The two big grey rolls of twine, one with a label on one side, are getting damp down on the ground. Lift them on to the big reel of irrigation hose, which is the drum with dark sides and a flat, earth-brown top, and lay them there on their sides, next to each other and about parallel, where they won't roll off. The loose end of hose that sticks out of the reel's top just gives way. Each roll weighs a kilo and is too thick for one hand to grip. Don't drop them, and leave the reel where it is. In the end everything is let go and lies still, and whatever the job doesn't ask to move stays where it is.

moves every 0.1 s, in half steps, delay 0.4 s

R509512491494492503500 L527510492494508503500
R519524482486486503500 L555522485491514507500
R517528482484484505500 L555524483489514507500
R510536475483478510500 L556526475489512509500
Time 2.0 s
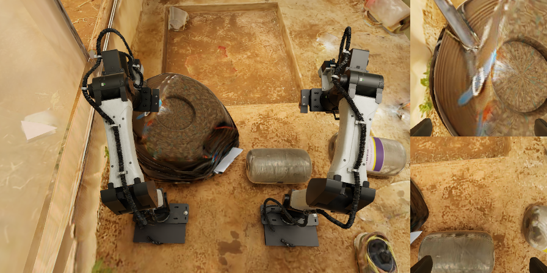C561 R584664367500590544600502496094 L447662371503587548600499495094

R506540471481474514500 L554522469491512513500
R509544463481472516500 L565528462489516515500
R500534472483476516500 L545516468493510511500
R496534472487476517500 L539516466495508512500
R497534470492474519500 L543520464495512514500
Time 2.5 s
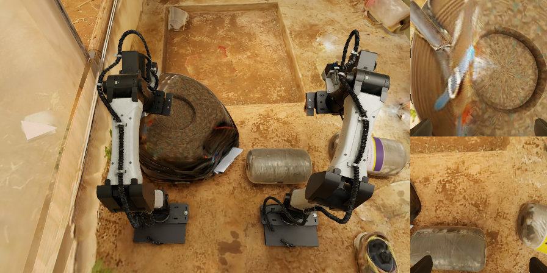C561 R589668365499592539600501501094 L458667370506590543599501483094

R505540465492474521500 L561526459496518518500
R498530472493478517500 L539516468497512514500
R494530476496478518500 L534516471503510514500
R494532474500478520500 L538518473505512514500
R503538470500478522500 L557524467505520516500
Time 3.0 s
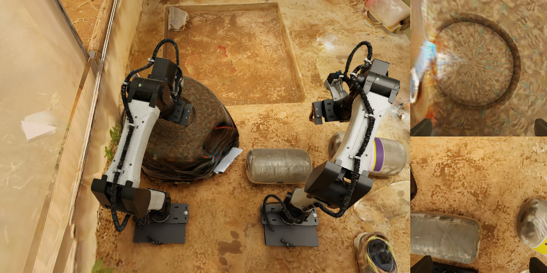C561 R594674361491594532599506511094 L472672365506593537594507468094

R496528478500482520500 L542510480509512511500
R494526482504480522500 L539510487513510509500
R494528480506480524500 L545514484517512509500
R500534474506480526500 L560522477519518510500
R494526482506484524500 L545512484517512507500
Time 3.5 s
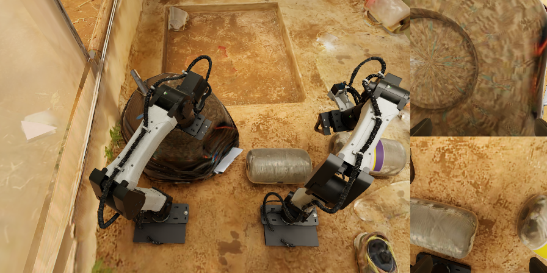C561 R599681356483594529597511520094 L485678358503594533586514452094

R493524485510484523500 L543510488520508502500
R494524482512484525500 L547512488522508500500
R500530478515486529500 L562522478524514502500
R495522486512488525500 L547512486522510498500
R493520487516488527500 L545512490522506496500
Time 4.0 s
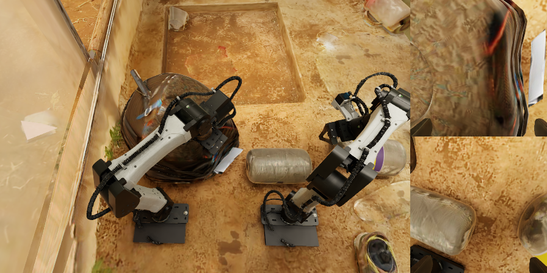C561 R602687353474592529594517529094 L496683352503593537577521440094

R493518487520488526500 L551518487522504494500
R498526482523492530500 L562526478524508494500
R493518489518494526500 L551520485520504494500
R491516491522494526500 L557532481513504493500
R493514493526496524500 L568544470509506489500
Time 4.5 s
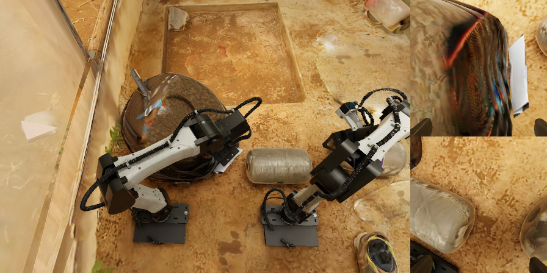C561 R606692348465588532591523535094 L507688347507589545570528434094

R499520486529500528500 L575556461509508489500
R495514492524500524500 L554536477511504491500
R496510496528500522500 L553528485515498487500
R494508499530502519500 L553528485517498486500
R495510494530504519500 L554534479515498489500
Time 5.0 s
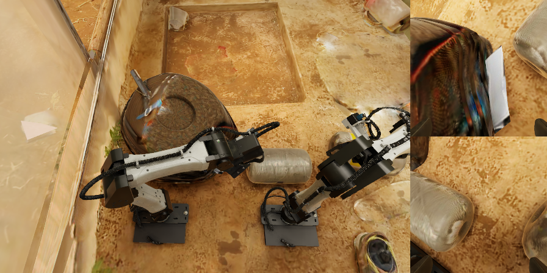C561 R610699344456581539587529539094 L517694341512584552564534431095

R496510496528504520500 L547532482515498489500
R494504501525504516500 L539522493515496489500
R492498503523504514500 L532516495513494489500
R490496503521506512500 L526512500511494491500
R488494503519506512500 L520512500511494493500
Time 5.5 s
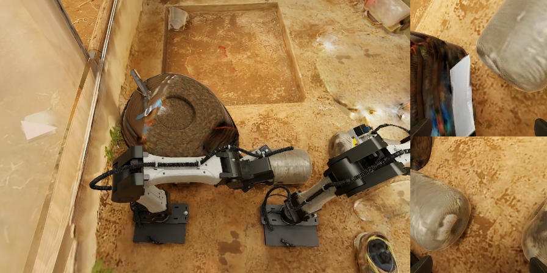C561 R613704341452573548586529542094 L528703334519582554561533428095

R488494503517506515500 L514512501512494495500
R488492505515506515500 L514510501510496495500
R488492505515506515500 L512510501510496497500
R486492505515506515500 L512510501510496497500
R486492505513506515500 L508510501510496497500
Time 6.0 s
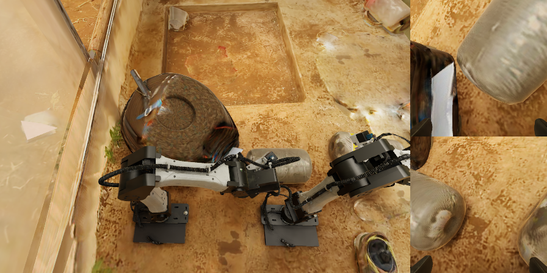C561 R614707339452569555586524544094 L533707331523579557563533429095

R484490505512506517500 L504506504510496499500
R485488507510506517500 L501502506508496499500
R483486508510506517500 L499500508508496499500
R482486506508506517500 L499500508508496499500
R482486506508506517500 L497500508508496501500
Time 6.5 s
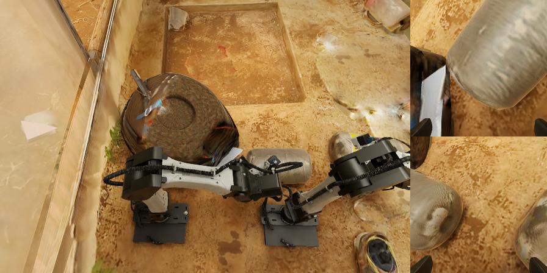C561 R615708339453567558587521545094 L536709329525577558563532430095

R482488506505504516500 L497502506506496501500
R482488504503504514500 L496502504
R486490501501502512500
R490492499501500508500
R496496498
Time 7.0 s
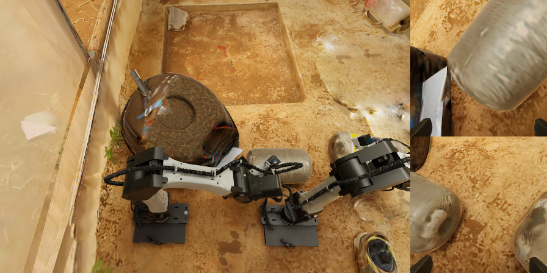C561 R615708339453564561587521545094 L536709330525576560564534431095

hold
hold
hold
hold
hold
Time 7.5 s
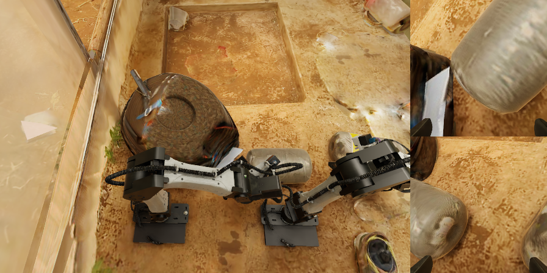C561 R613706340450560562586526544094 L536709331524575562565535432095

hold
L489524493503506506500
L479550488505510514500
L485572493512510517500
L504576502516508517500
L519560508517504511500
L535548515512496495500
L546536518504488480500
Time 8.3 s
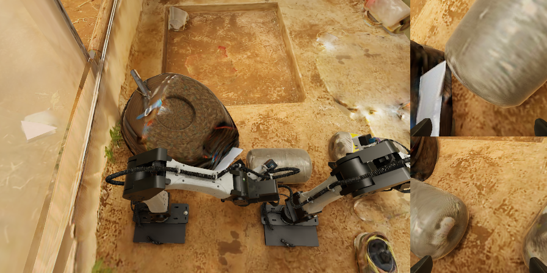C561 R613706340450560562586526544094 L533714329522576562562538432095

L542528518500486474500
L533522515495484470500
L539502529498486474500
L548488540500490476500
L551476538502492478500
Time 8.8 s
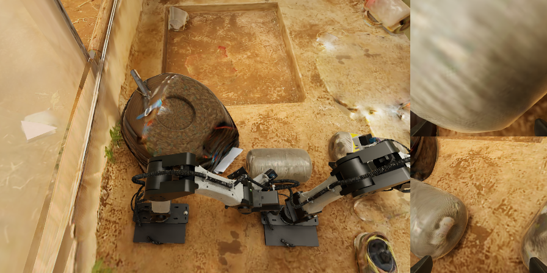C561 R613706340450560562586526544094 L536728329518573566560545434095

L555462529504496476500
L558454521506500477500
L554456521508502479500
L559458527508508481495
L567456536508516481495
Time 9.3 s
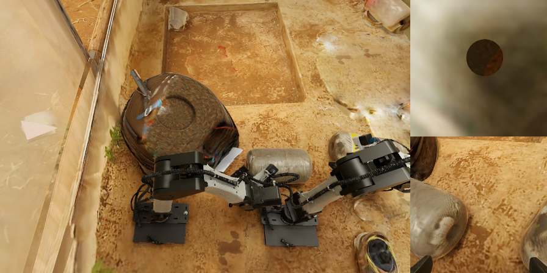C561 R613706340450560562586526544094 L541730333522571567569537438095

L574452544508522479495
L578450547508528475495
L578448547508534471495
L578446545508538471495
L578442545508540471495
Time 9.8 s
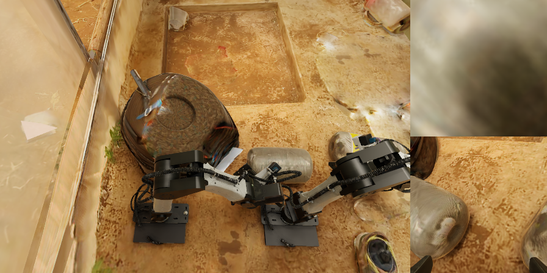C561 R613706340450560562586526544094 L543729335524570567568537436092

L580436541507544469495
L580430539509546469495
L582426539509548469495
L582422537511550467495
L584418537513550467495
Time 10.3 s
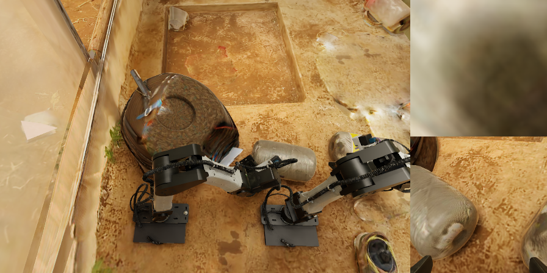C561 R613706340450560562586526544094 L546730344533570563558537428085

L585416535515552465495
L585414535515552465495
L587414534515552465495
L591414534517552464495
L594416536517552464495
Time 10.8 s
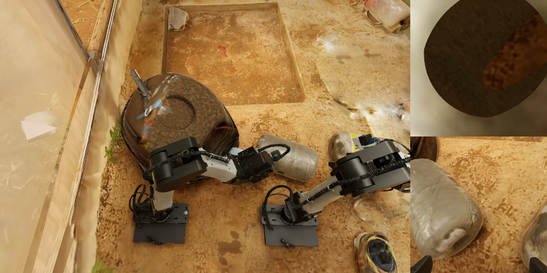C561 R613706340450560562586526544094 L548731351543572555544537418079

L599416535517554464495
L601416535517554464500
L601414533517554464500
L599414531517554464500
L599412531517556464500
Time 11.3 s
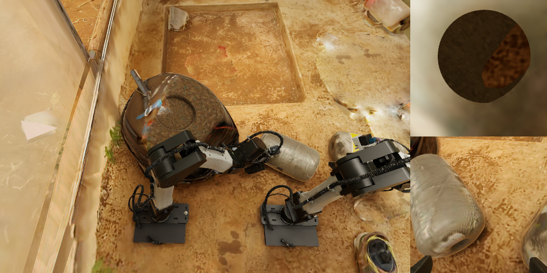C561 R613706340450560562586526544094 L550731357553572545528536411072

L599414527515556465500
L598414523515556467500
L596416518513556467500
L594416514511558467500
L593418510511558467500
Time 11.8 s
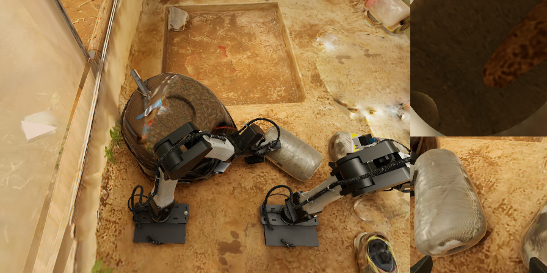C561 R613706340450560562586526544094 L554732365561572535511536407070

L593420506509558467500
L592422500509558467500
L590422496507560469500
L588424494505560469500
L585426490503560470500
